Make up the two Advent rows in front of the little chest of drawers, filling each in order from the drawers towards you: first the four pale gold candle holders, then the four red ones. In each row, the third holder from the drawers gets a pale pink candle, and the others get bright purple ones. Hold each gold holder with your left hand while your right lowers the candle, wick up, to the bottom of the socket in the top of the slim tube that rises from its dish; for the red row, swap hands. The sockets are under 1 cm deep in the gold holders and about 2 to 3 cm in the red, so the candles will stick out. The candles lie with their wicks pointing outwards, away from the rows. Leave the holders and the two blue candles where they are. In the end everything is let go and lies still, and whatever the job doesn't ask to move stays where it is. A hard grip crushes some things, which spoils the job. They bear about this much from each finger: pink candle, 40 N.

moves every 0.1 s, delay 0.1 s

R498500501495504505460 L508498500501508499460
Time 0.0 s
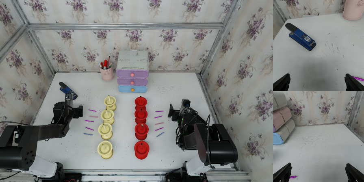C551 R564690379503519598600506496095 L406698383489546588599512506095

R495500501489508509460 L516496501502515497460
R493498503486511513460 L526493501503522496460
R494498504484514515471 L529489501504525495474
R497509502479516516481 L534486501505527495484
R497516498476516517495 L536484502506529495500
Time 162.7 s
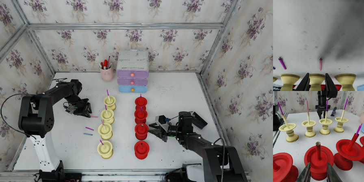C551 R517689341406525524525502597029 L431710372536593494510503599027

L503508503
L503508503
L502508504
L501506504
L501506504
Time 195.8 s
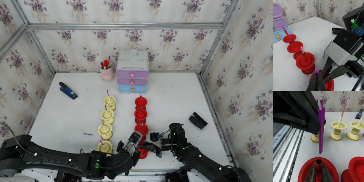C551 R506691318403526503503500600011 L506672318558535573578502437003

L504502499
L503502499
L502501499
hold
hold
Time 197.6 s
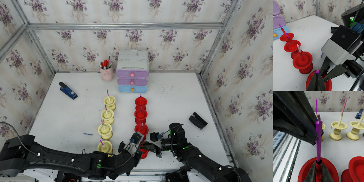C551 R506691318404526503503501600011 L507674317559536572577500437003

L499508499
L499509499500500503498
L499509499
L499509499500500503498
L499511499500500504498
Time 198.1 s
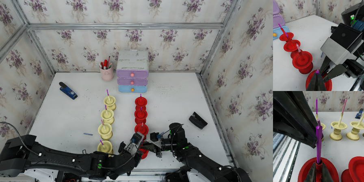C551 R506691318404526503503501600011 L508675317559536572577501437003

L499512499499500504498
L498512498
L497511498500500500498
L496513498
L495514498500500498498
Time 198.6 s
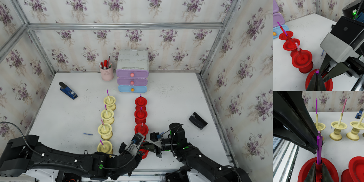C551 R506691318404526503503501600011 L508678317558537572578502437003

L496512498
L496512498501500497498
L496513498
L497514498
L497513498
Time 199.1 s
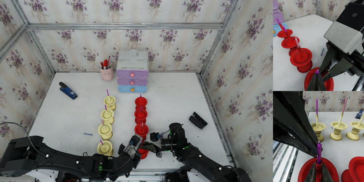C551 R506691318403526503503501600011 L507681317560534572578498437003

L497512498
L497512498
L497512498
L496513498
L496516498500500503498
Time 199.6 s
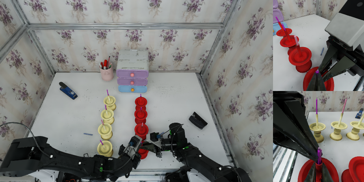C551 R506691318404526503503501600011 L507683318560533573578497437003

L496518498500501504498
L500500500500500500498
L500500500
hold
hold
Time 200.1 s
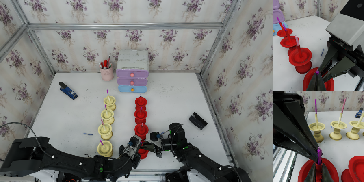C551 R506691318404526503504502600011 L507683318560531574578496438003

L500501500500500501521
L500501500500500501521
L500501500500500501515
hold
hold
hold
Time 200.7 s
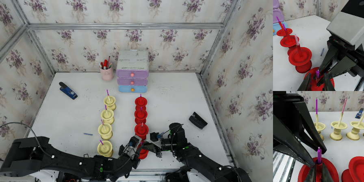C551 R506691318404526503503501600011 L507683318560532573578496438022

R500498501 L497497496
R500496501 L494496492
R500493501500500500519 L488492485
R500490501500500500519 L482486480
R503486503501500501513 L479482479
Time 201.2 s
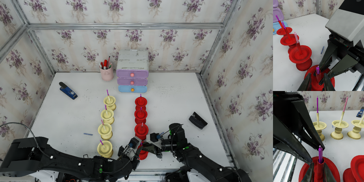C551 R506692317404528502503503600022 L506683315560533573577497437022

R505479506504500502500 L477484483501497499500
R510476507505500503500 L477489487501496501500
R515475506505499504500 L477491488501496502500
R517479502504497504500 L479489489501497501500
R516482498504495505500 L482487491501497500500
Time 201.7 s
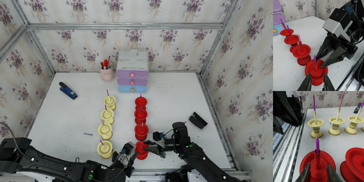C551 R512691319405531506508504600029 L500676307562533572577497436022

R512483495504494505500 L485487493501496499500
R507484495504494505500 L489489496501496499500
R504476496505495506500 L488487494501497499500
R503467499506496506500 L485483492501497498500
R502468502506497506500 L487483493501497497500
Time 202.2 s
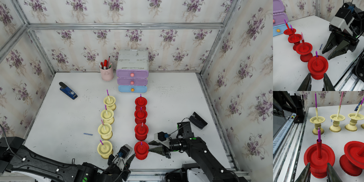C551 R517690317405532503504505600029 L497674304561533572577498436022

R500473502505497506500 L490487497501497497500
R499481501503498506500 L493493501501497499500
R498483502503499506500 L494495502501497499500
R498483505504499506500 L495494501501498498500
R498482506504500506500 L496493501501498497500
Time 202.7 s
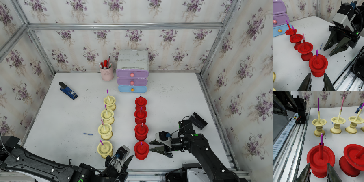C551 R517687316405532501502504600029 L495672303560533573577498437022

R498484506504500505500 L497493501501498497500
R499489504503500504500 L498495500
R499494503 L499498500
R500497502
R500499502
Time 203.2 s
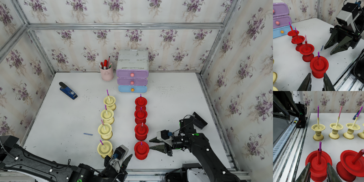C551 R517683317404527502502500600029 L495670303559531574579497438022

hold
hold
hold
hold
hold
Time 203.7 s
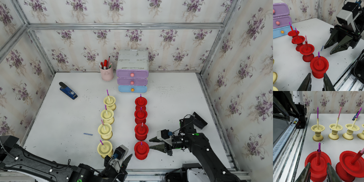C551 R517683318404526502502500600029 L495670303559531574579497438022

hold
hold
hold
hold
hold
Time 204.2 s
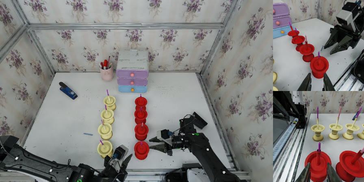C551 R517683318404526502502500600029 L495670303559531574579497438022

hold
hold
hold
hold
hold
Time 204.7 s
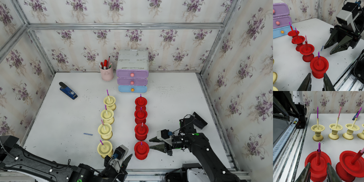C551 R517683318404526502502500600029 L495670303559531574579497438022

done
